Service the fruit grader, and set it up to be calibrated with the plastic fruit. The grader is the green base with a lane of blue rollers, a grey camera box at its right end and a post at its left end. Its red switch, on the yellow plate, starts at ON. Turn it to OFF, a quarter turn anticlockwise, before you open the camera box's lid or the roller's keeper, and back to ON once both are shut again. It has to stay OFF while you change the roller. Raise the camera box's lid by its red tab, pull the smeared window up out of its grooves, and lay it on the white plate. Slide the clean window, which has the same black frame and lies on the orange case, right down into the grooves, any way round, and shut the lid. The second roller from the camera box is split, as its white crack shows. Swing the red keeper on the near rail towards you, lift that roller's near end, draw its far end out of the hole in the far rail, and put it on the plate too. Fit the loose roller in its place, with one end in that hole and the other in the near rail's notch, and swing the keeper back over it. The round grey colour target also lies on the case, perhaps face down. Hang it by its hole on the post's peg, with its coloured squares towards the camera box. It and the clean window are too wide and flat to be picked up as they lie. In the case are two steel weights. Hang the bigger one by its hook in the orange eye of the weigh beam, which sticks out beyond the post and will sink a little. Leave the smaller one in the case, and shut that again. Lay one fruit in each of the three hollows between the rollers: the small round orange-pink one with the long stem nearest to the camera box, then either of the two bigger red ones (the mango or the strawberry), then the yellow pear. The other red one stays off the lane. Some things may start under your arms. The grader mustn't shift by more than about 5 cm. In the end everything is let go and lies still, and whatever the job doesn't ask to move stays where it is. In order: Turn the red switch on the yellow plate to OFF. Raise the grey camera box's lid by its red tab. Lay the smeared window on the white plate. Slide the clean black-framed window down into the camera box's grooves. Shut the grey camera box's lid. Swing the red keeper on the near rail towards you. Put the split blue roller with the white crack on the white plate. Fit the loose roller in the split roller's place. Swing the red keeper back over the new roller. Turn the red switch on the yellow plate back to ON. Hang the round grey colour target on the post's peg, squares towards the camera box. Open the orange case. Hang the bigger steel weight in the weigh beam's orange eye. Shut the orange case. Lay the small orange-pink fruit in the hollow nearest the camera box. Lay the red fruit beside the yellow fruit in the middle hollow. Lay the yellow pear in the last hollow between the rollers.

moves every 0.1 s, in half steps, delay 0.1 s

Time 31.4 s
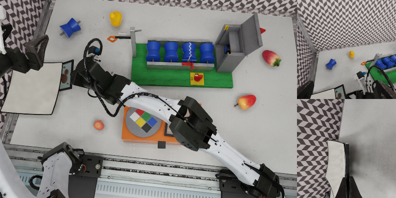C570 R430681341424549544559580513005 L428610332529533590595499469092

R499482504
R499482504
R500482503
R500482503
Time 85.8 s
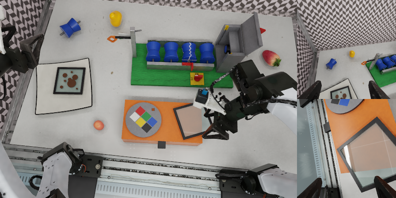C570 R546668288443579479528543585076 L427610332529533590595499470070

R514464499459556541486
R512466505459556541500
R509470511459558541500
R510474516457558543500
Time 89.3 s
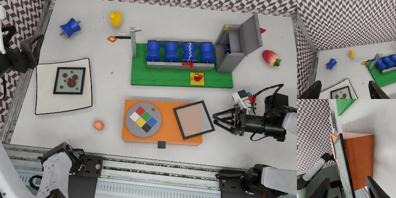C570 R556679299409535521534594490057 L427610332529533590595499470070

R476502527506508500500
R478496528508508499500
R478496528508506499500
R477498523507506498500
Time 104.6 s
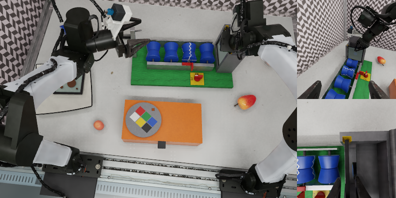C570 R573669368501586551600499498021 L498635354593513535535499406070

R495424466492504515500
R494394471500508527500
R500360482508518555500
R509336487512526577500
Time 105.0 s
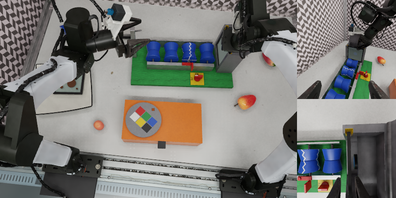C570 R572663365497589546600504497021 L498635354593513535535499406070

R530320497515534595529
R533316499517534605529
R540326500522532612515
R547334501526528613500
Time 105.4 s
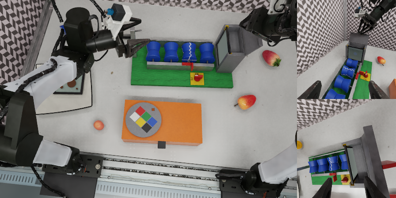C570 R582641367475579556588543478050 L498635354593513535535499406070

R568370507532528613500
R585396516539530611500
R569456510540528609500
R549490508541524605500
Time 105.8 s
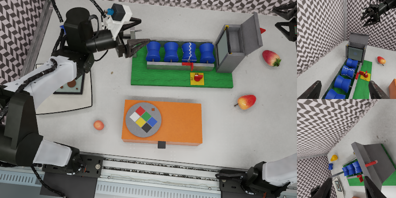C570 R599632367456555571545582464050 L498635354593513535535499406070

R514524499538520597500
R497532497539518590500
R489530491535516576500
R485540487528514565500
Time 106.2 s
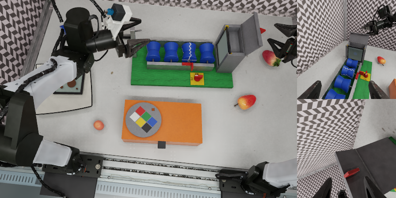C570 R602649366451533580498592461050 L498635354593513535535499406070

R491516492526508546500
R496488499523502528500
R498448506528498511500
R499430507530496499500
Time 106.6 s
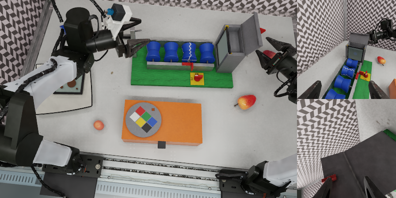C570 R601660364451521585473589463050 L498635354593513535535499406070

R496444502524496497500
R496458499520494496500
R495462496517494496500
R495470496514496496500
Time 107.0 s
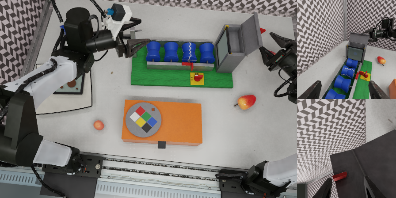C570 R601655365451515586472591468050 L498635354593513535535499406070

R497478497510498495500
R500484497507498495500
R500490497
R501492498
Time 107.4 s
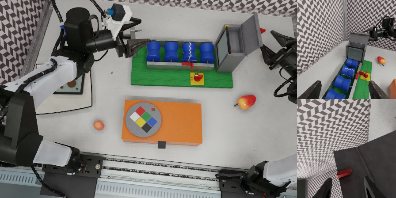C570 R600653365449512585473592472050 L498635354593513535535499406070

R503494500
R503496500
hold
hold
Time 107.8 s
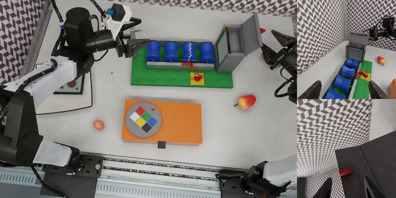C570 R601652365449511585474593473050 L498635354593513535535499406070

hold
hold
hold
R491502516496504502500
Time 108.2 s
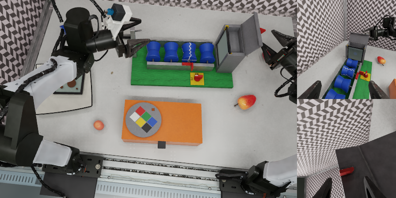C570 R601652365449511585475593473050 L498635354593513535535499406070

R481502534496506502500
R469498545496506502500
R460496552496502502500
R473508540493504505500
R492522527489504506500
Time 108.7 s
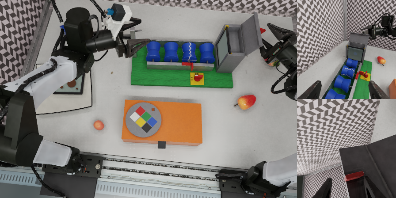C570 R595648369449509585477594476050 L498635354593513535535499406070

R505528518489506506500
R505526515489506506500
R504524514490504505500
R504524514490504505500
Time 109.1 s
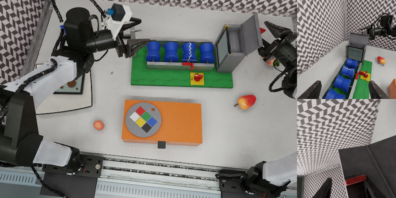C570 R594648370449510585477594475050 L498635354593513535535499406070

R504520511490504505500
R502514507495502503500
R500504503497500503460
R499500502500500500460
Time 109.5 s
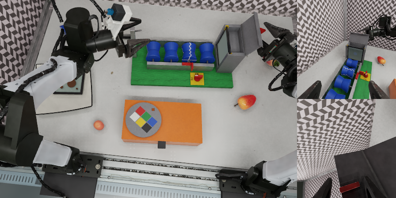C570 R595651372451513586474592472041 L498635354593513535535499406070

R497498500500500500469
R499498502501500498472
R499498502501500498472
R499498502501500498472
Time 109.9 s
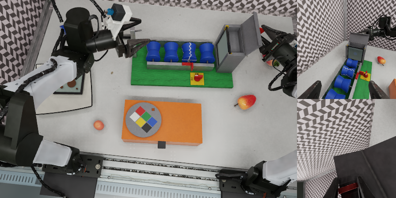C570 R595652372451513586474592471029 L498635354593513535535499406070

R492506501497502470490
R483514498493506444490
R474508499492506418490
R469504499494508404490
R467506501493506398490
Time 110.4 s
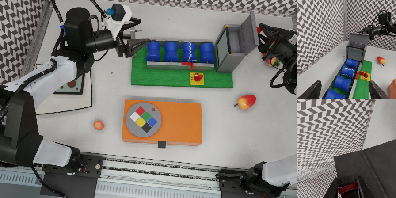C570 R593650372455524586496596471029 L498635354593513535535499406070

R469508502495506397490
R470512503497506397490
R473512503497506397490
R476516503499506398490
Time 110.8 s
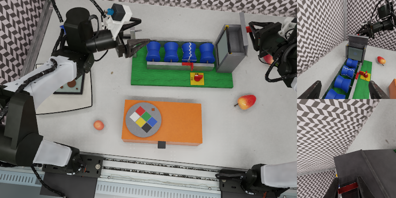C570 R586648372473544586541586469029 L498635354593513535535499406070

R479516506499506398490
R482518505501506402490
R483520507501504405490
R485522505500504412490
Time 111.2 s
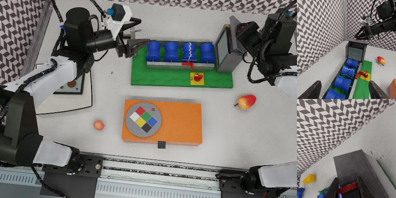C570 R580650372498552585577555469028 L498635354593513535535499406070

R485524505499502419490
R492522506500502431490
R495518506502500440490
R495520506501498450490
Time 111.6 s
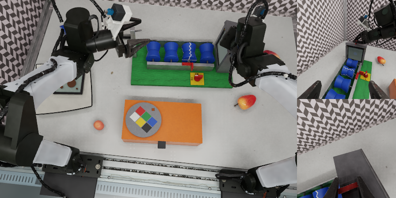C570 R576654372518551584592520468028 L498635354593513535535499406070

R489524504498496456490
R493518505499496470490
R496512505502496483490
R497508503502494491490
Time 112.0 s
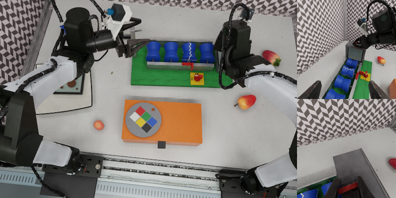C570 R575656372528547583594501467028 L498635354593513535535499406070

R497506503503494497490
R499506504503494497490
R499506504503494497490
R496504505501494498519
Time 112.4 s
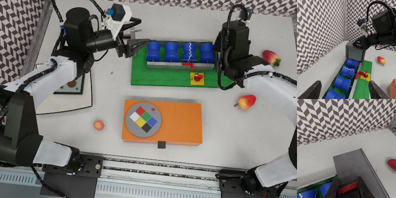C570 R574656372529546584595499467028 L498635354593513535535499406070

R495504503500494500519
R495502503500496500517
R501504498
R504506495
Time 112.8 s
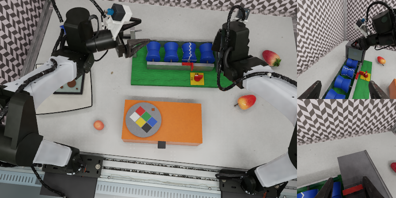C570 R573656373526545585596498472046 L498635354593513535535499406070

R505506494
R505508494
R505506494
R505504497
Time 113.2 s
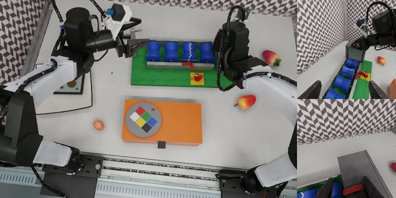C570 R573656373526545585596498472046 L498635354593513535535499406070

R505502497
R505502497
R504502498
R504502498
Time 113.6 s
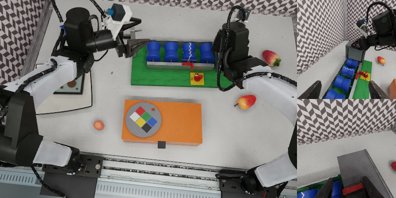C570 R573657373526546585596499471046 L498635354593513535535499406070

hold
hold
hold
hold
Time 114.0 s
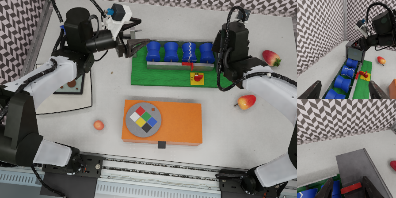C570 R573657372527546585596499470046 L498635354593513535535499406070

hold
R496488478497500500500
R494480455493502499500
R481478433483498501500
R472470420478496504500
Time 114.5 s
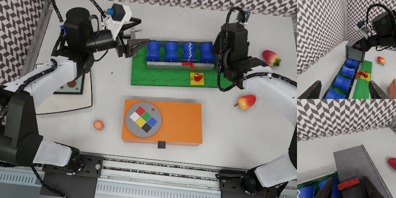C570 R573658370528549582595496470046 L498635354593513535535499406070

R440472423467488511500
R415478433453484514500
R391486445445476521500
R380508446435472523500
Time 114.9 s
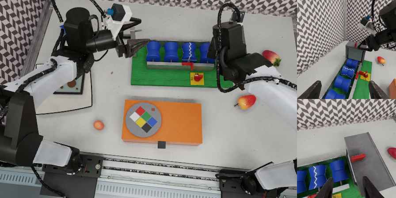C570 R563652361521561576597497475046 L498635354593513535535499406070

R401564443423470521500
R422600440416470520500
R442618441418470518500
R450616448423472521500
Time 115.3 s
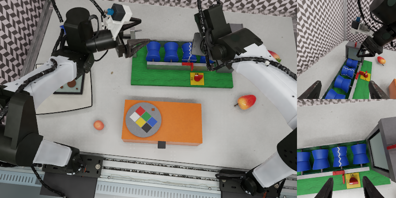C570 R547658358505583556599501489046 L498635354593513535535499406070

R465598461436478518500
R473580471449480516500
R479544476467484514500
R483516477481488510500
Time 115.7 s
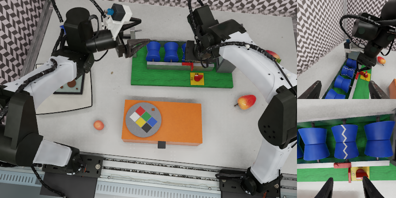C570 R543675355497595530600505495046 L498635354593513535535499406070

R486496480489490506500
R489492485492492506500
R491492486493492505500
R491494486493492505500
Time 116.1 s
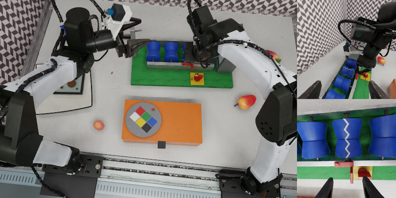C570 R542677354494596526600507496046 L498635354593513535535499406070

R495498488495494503500
R497498492
R498498496
hold
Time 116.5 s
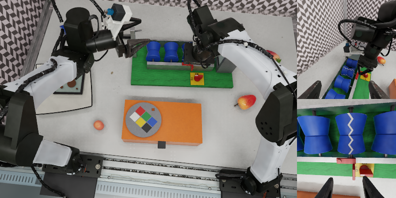C570 R541677352492597523600509499046 L498635354593513535535499406070

hold
R500496503
hold
hold
hold
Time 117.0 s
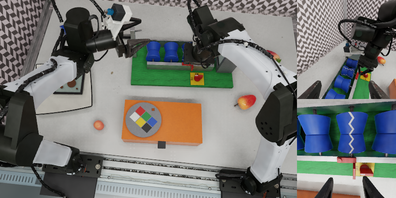C570 R541676352491597522600509499046 L498635354593513535535499406070

hold
R496516502504500501500
R490532505507498504500
R493550496506498502500
R495554490504498501500
R494530498
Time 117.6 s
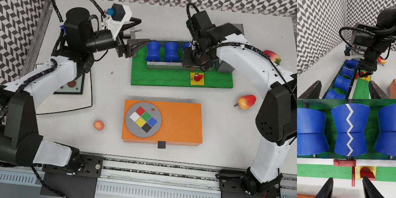C570 R541683351492597521600508499046 L498635354593513535535499406070

R493508505507498504500
R491494511507498504500
R492494506506498502500
R495496503
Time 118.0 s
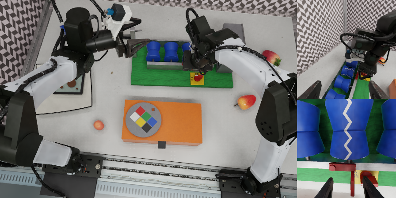C570 R541686351492597522600509499046 L498635354593513535535499406070

R495496503
R483496498502520507500
R474496493498540511500
R468498488495558514500
